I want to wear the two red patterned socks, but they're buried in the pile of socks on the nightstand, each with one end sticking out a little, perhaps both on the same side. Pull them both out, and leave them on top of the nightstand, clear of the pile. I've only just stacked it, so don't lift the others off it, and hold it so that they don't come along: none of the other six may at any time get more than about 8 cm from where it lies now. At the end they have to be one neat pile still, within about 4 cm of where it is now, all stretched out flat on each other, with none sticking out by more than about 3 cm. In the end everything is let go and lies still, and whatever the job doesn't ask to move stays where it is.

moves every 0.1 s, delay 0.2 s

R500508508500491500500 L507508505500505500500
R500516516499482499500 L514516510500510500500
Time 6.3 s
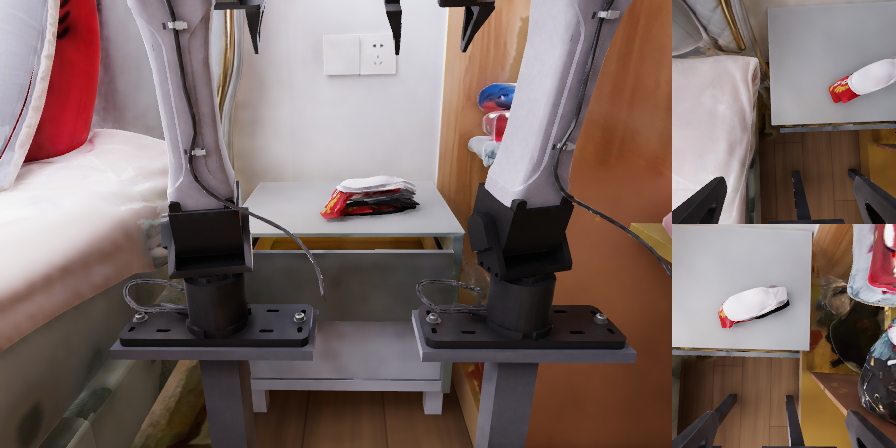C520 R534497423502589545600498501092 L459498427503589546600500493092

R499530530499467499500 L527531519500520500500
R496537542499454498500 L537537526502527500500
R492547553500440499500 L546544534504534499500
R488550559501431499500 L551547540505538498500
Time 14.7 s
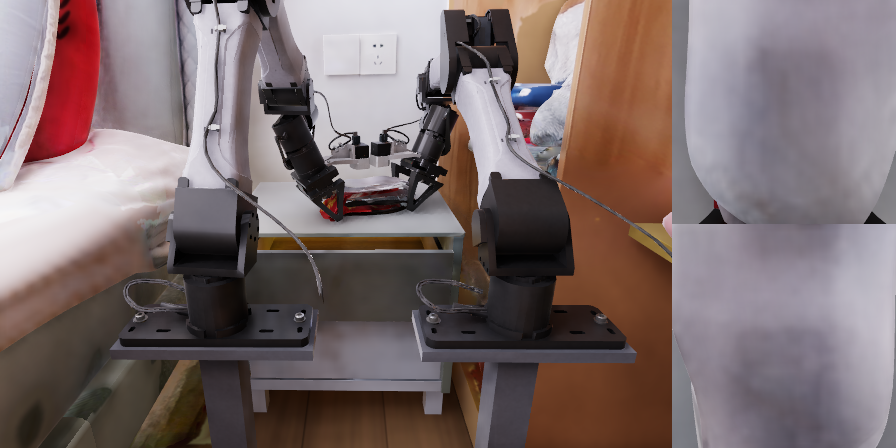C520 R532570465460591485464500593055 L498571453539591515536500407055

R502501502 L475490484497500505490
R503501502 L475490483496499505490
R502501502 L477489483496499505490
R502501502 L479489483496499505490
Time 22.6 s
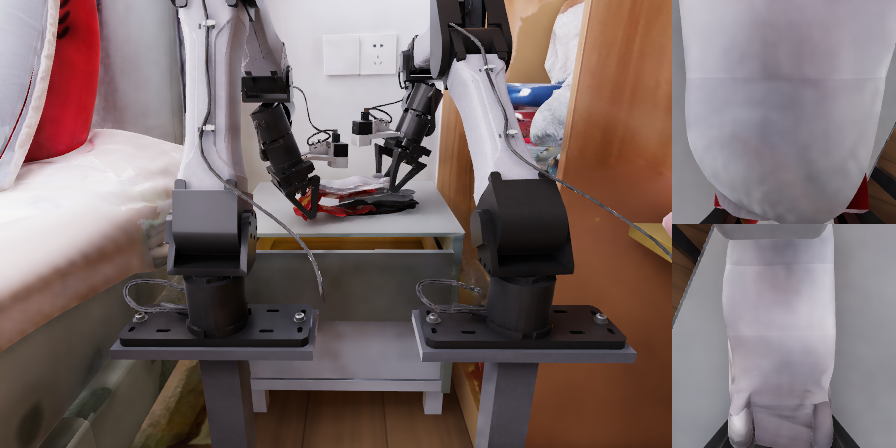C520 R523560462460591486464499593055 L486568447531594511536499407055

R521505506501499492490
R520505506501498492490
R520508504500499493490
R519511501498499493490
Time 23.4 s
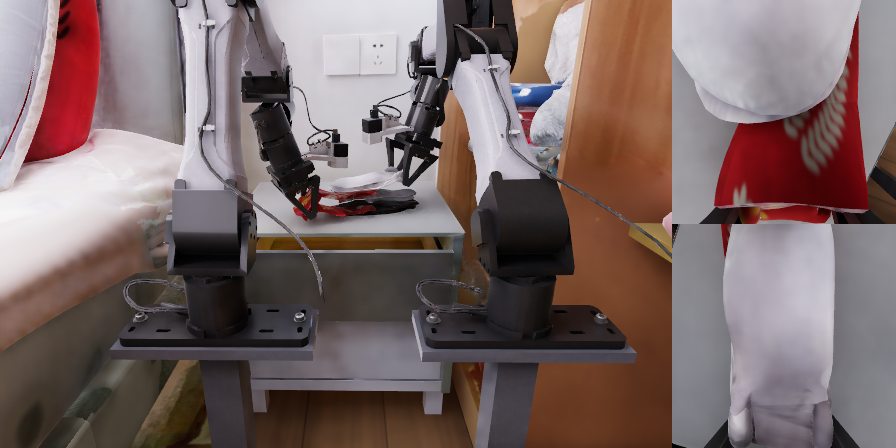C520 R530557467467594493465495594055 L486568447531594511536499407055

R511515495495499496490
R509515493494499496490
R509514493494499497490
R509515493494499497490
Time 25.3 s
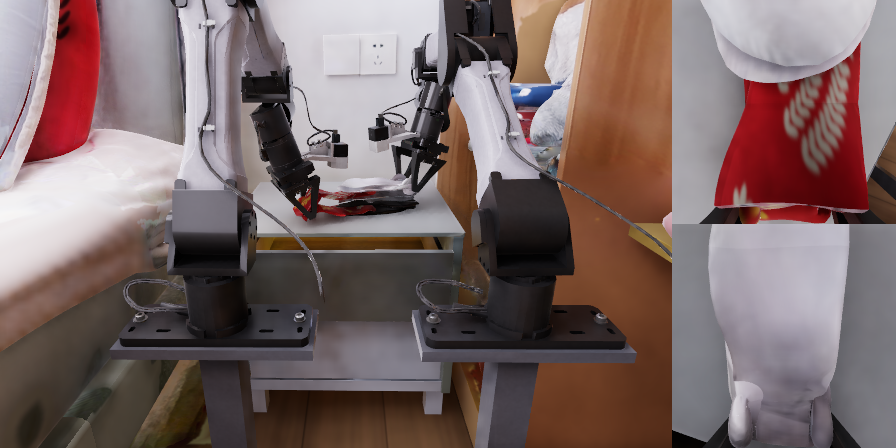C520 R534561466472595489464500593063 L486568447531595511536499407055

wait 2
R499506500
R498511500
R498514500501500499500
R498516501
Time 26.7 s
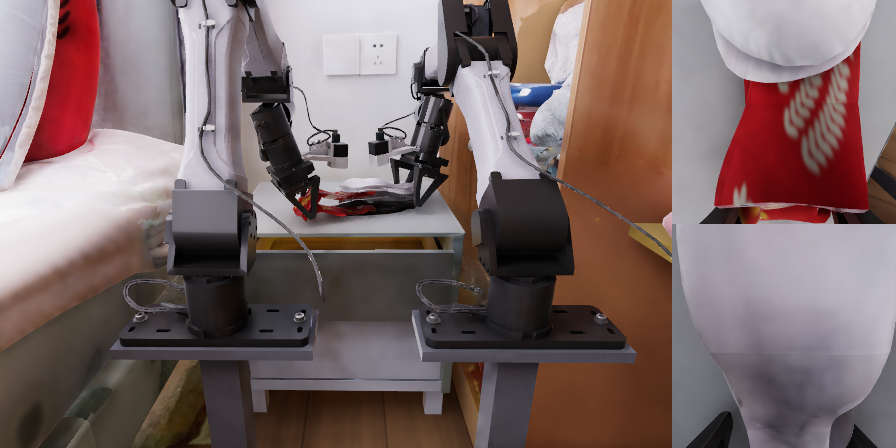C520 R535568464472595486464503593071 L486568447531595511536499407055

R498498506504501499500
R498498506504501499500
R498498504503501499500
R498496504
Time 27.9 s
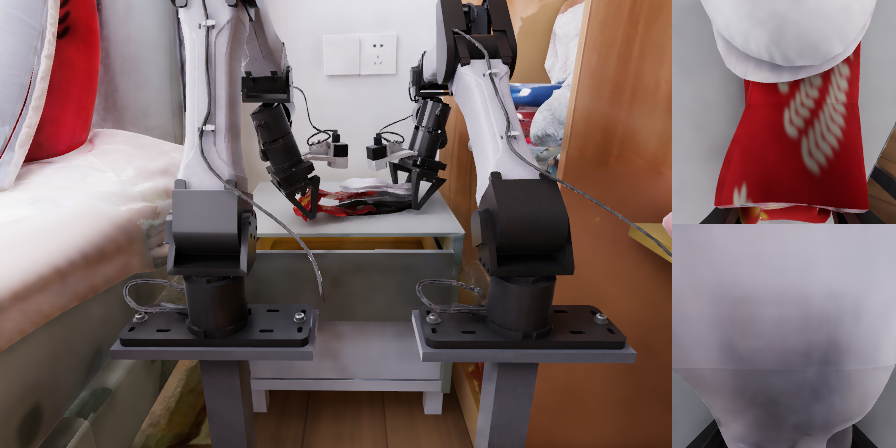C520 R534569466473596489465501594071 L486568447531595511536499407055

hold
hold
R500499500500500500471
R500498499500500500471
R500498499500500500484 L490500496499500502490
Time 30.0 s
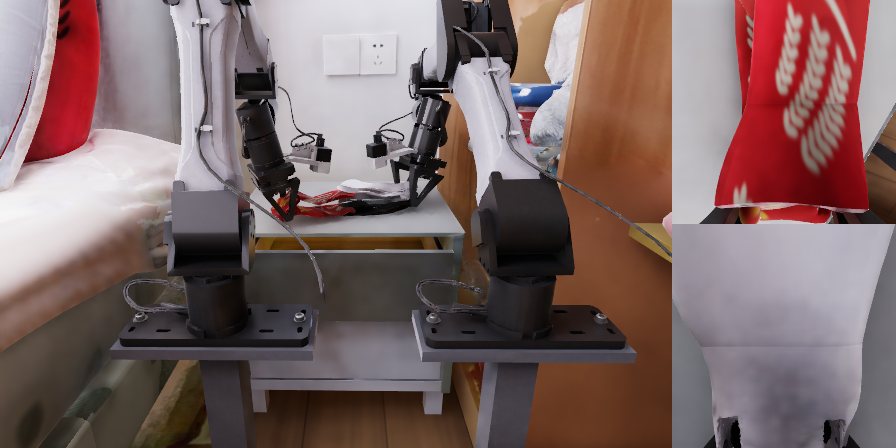C520 R534568466474596490465500594055 L475568445522597510536501407055

L494500493497500501490
L496500494
L499500496
L501500498
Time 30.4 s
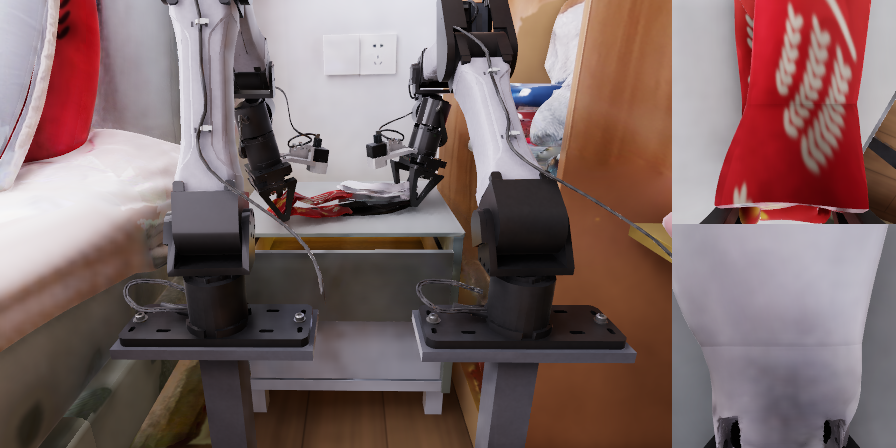C520 R534568466474596490465500594055 L474568443521598508536500407055

hold
hold
hold
L487499496499501503490
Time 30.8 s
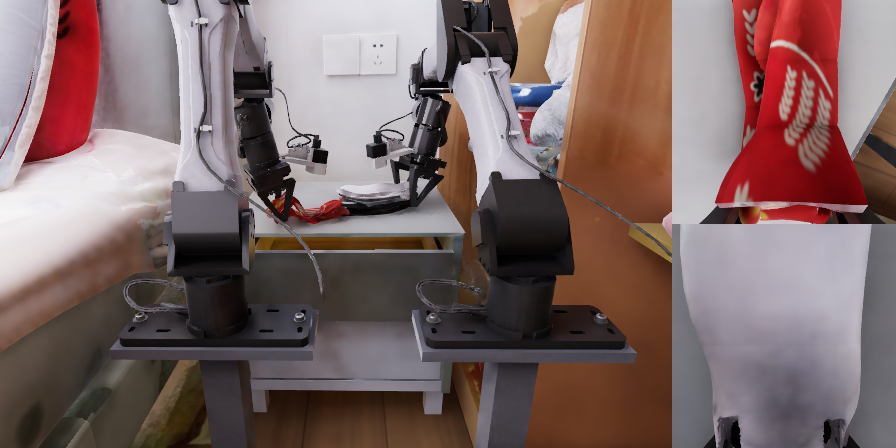C520 R534568466474596490465500594055 L473568443520598507536499407055

L474499491497501507490
L472500503497494507490
L478502517497488506490
L491503533499484504490
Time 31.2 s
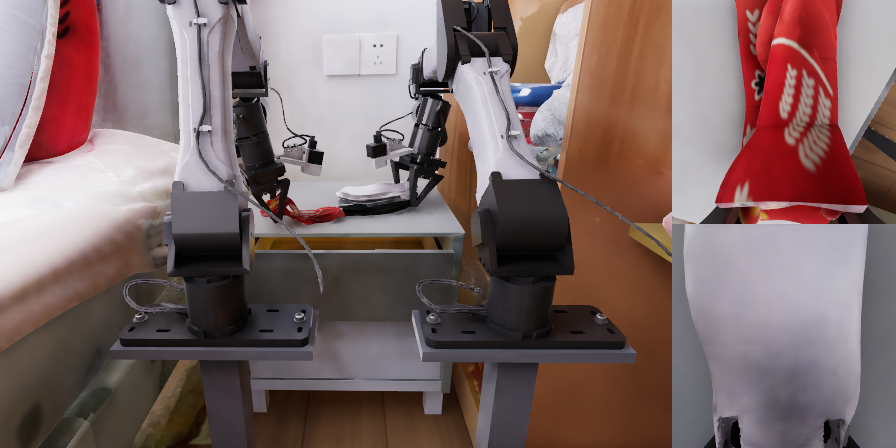C520 R534568466474596490465500594055 L469568441517598505537499407055

L499507540500482502490
L502512535498482500490
L503512523498486500490
L505511521498488500490
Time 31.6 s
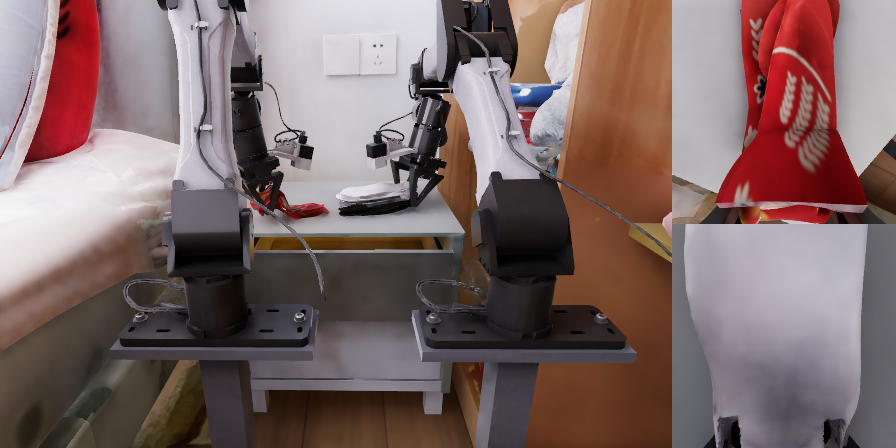C520 R534568466474596490465500594055 L465566449513599508548501412055

L506510520498490500490
L507511522499491500490
L506511520499492500490
L506511516498492500490
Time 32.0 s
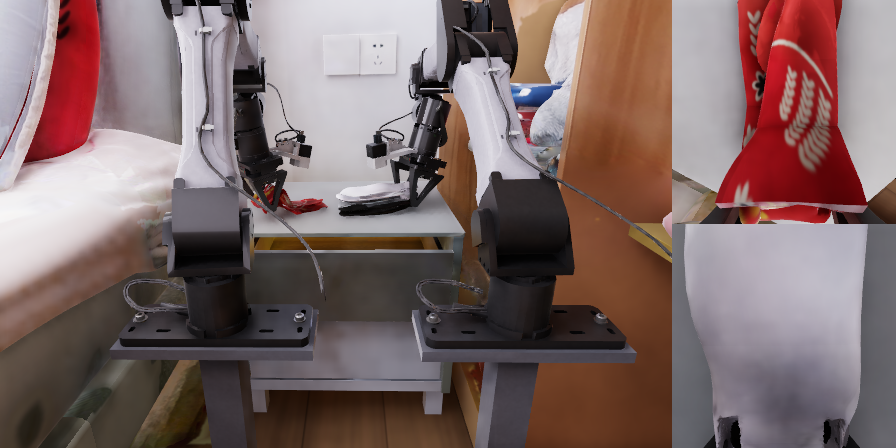C520 R534568466474596490465500594055 L465567454512599509557500418055

L506511517499493500490
L506511517499493500490
L506512516499494500490
L506512514499495500490
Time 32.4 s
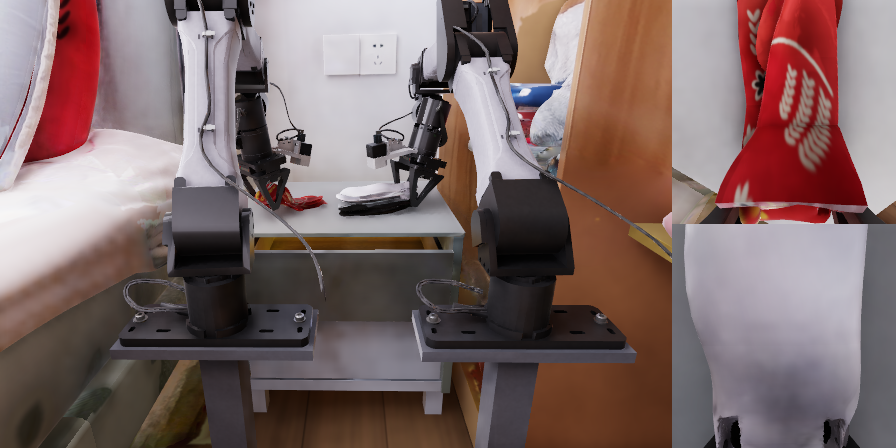C520 R534568466474596490465500594055 L466567458512599509562500421055

L505511511499496500490
L505511509499497500490
L505510509
L505510509
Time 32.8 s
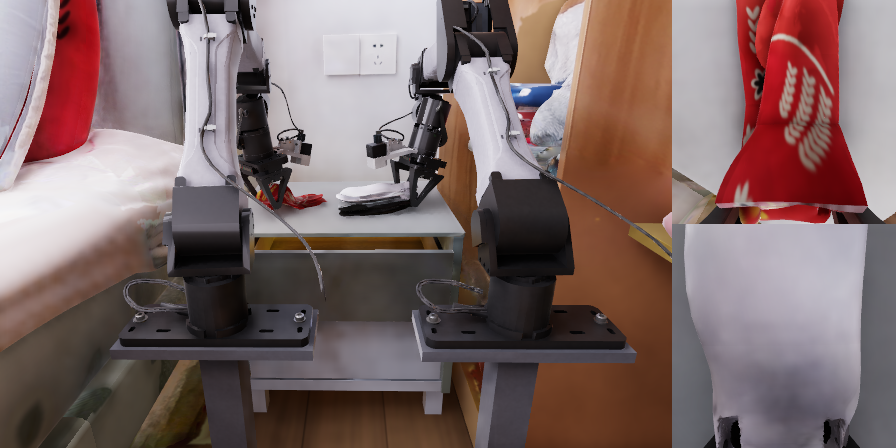C520 R534568466474596490465500594055 L466567459511599510564500423055

L505511509
L504510506
L502506504
L500501505
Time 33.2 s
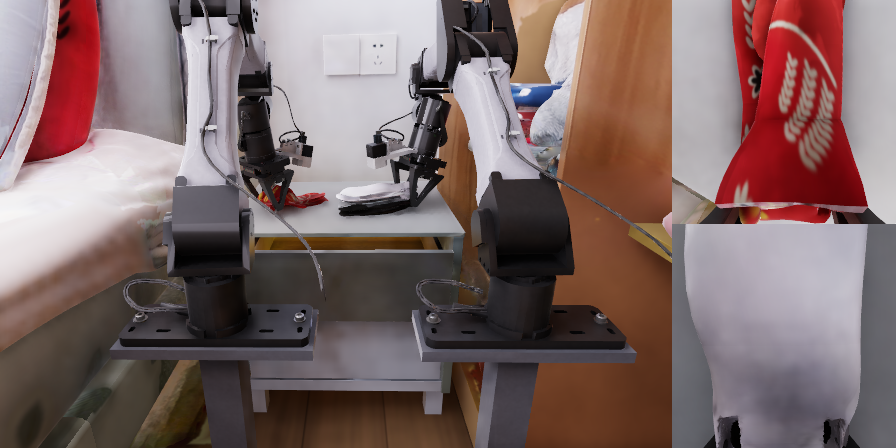C520 R534568466474596490465500594055 L467569460511599509565499424055

L500499505
L500499505
L500500503
L500500503
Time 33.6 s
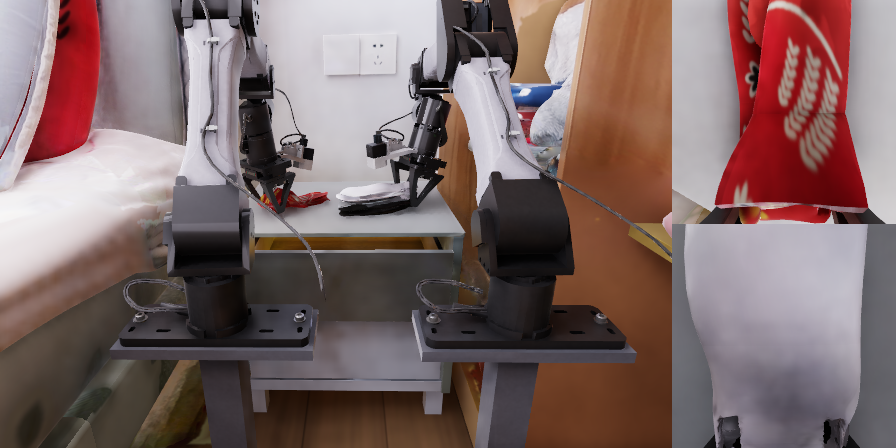C520 R534568466474596490465500594055 L467570461511599508566499425055

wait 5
R500500500500500500536 L500500500500500500522
R500500500500500500536 L500500500500500500522
R500500501500500500523 L500500500500500500520
hold
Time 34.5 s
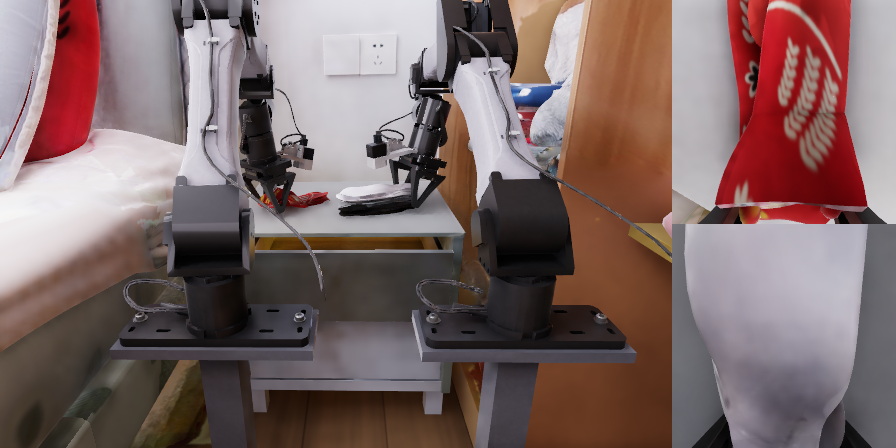C520 R534568466474596490465500594077 L467570461511599509566499425065

hold
hold
hold
R501485500501500497500 L500485499
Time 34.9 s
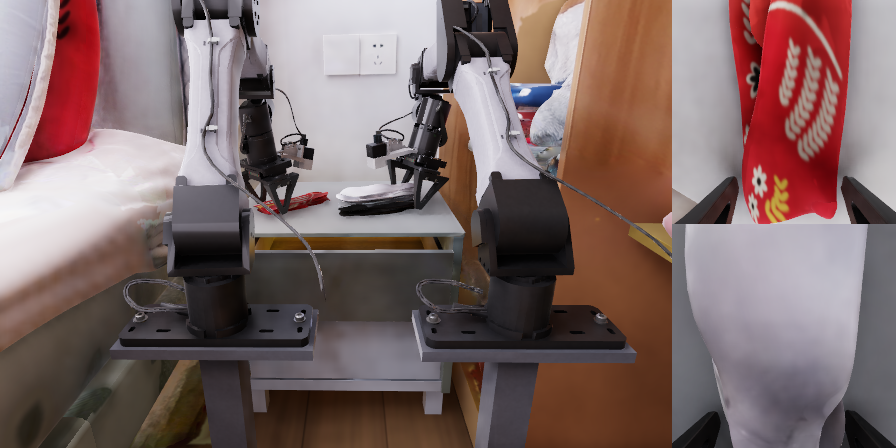C520 R534568466474596490465500594089 L467570461511599509566499425075

R501470500502500494500 L500470499
R501456493503500491500 L500455495
R499446484503499489500 L499448484
R498444471503499487500 L499443468497500500500
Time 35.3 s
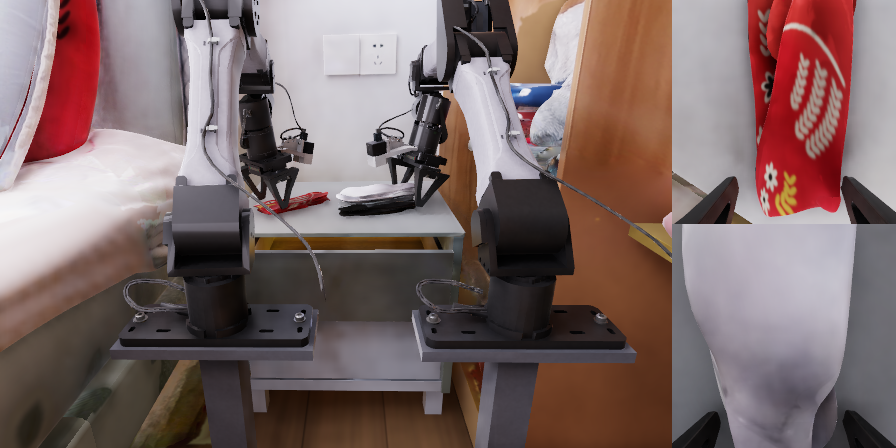C520 R535566467476597492465499594089 L467567464511599511566501425075

R499450462501500487500 L499436460
R502473466497501490500 L498448467
R504492478495501493500 L498466475
R505506487494501495500 L498484482497500500500
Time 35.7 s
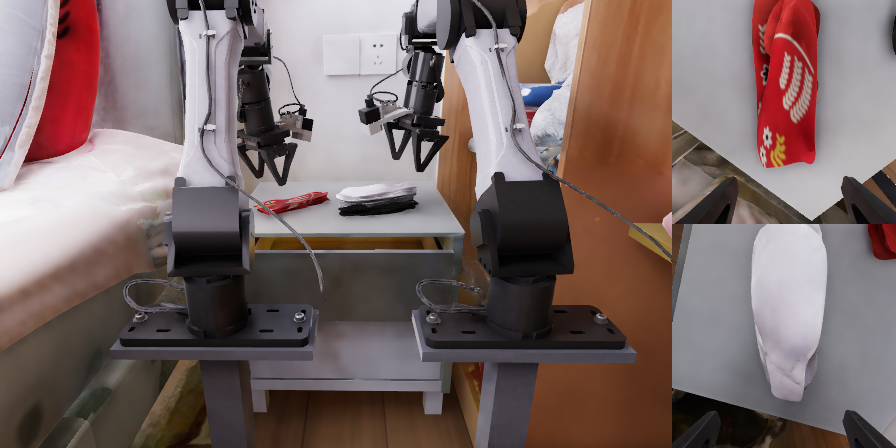C520 R533547462486599501464494593089 L467553460511599511566501425075

R504511489493501497500 L498491486497500500500
R502510489494500497500 L498491488
R501510490494500498500 L498491489
R501509491495500498500 L498491491
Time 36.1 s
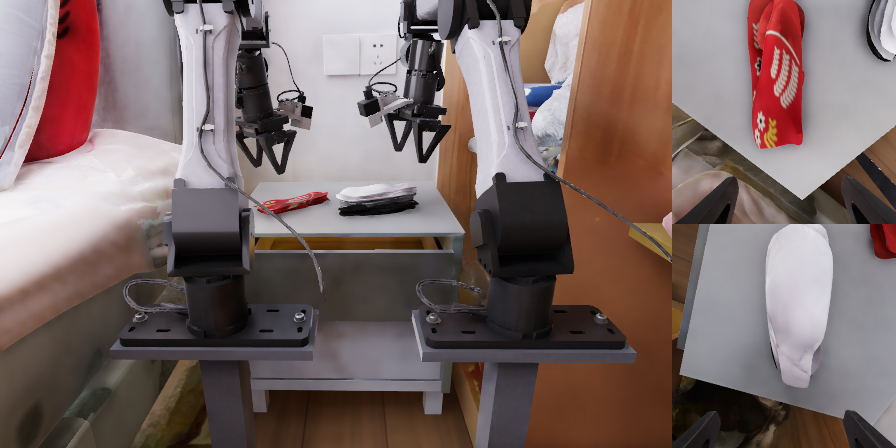C520 R534544460489599501464495593089 L467549457511599510566500425075

R500506495496500499500 L498491493
R499505497 L499493496
R499504499 L499497497
R499504500 L499502498
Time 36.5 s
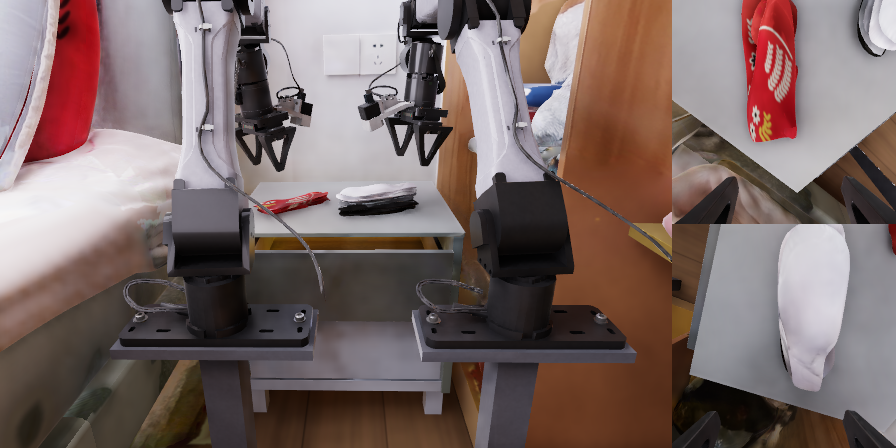C520 R534545458491600498465499594089 L467547455511599509566500425075

R499504501 L499503499
R500503502 L499503500
R500503502 L499503500
R500501502 L499503500
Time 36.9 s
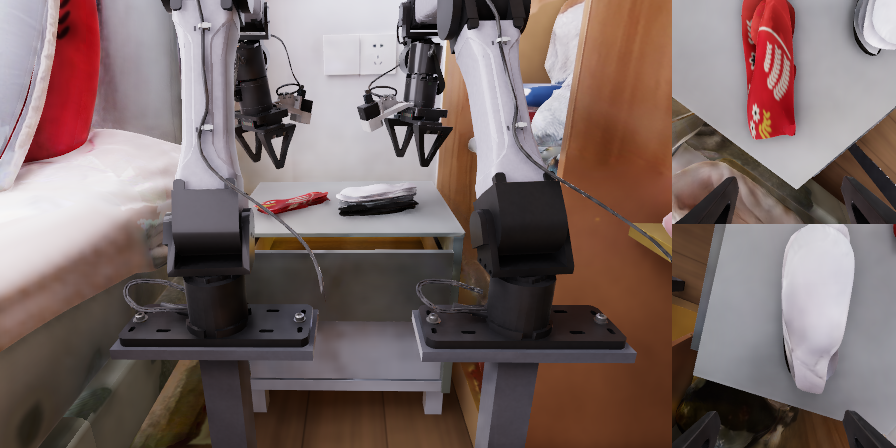C520 R534546457491600496465500594089 L467546454511599510565500424075

R500498502 L499503500
R500497502 L500503500
R500497502 L500502500
R500497502 L500502500
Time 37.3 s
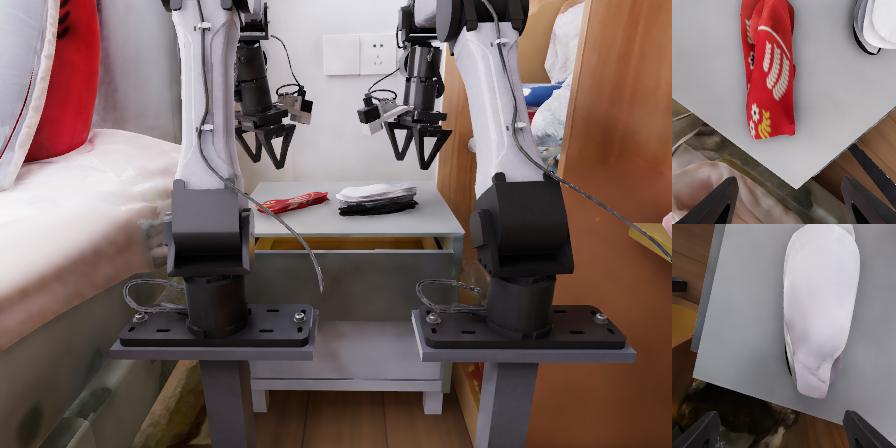C520 R534547457491599495465501594089 L467546454511599509565500424075

R500497502
R500498501
hold
hold
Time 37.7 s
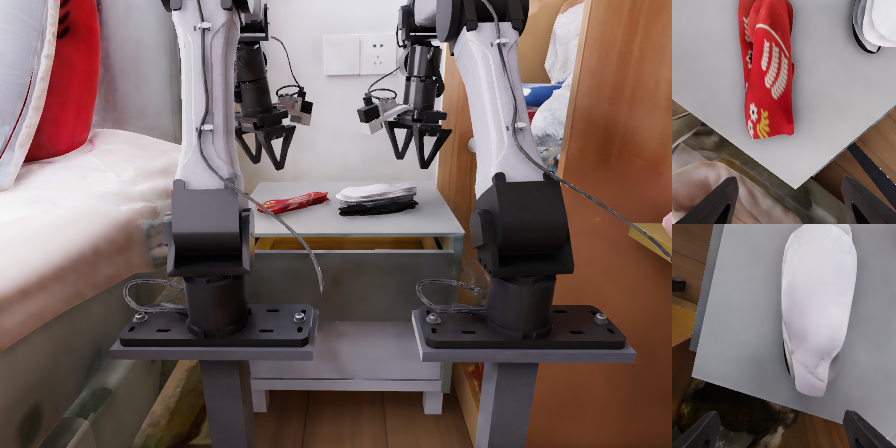C520 R534546457491600496465501594089 L467547454511599509565499424075

hold
hold
hold
hold
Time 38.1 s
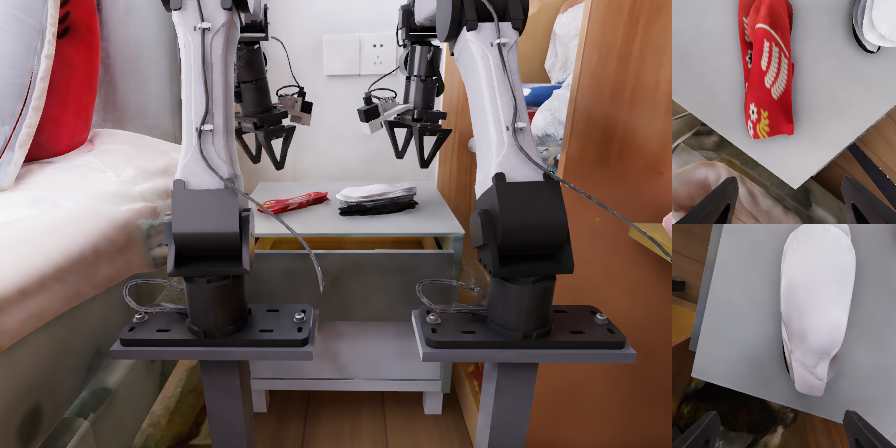C520 R534546457491600496465501594089 L467547454511599509565499424075

hold
hold
hold
hold
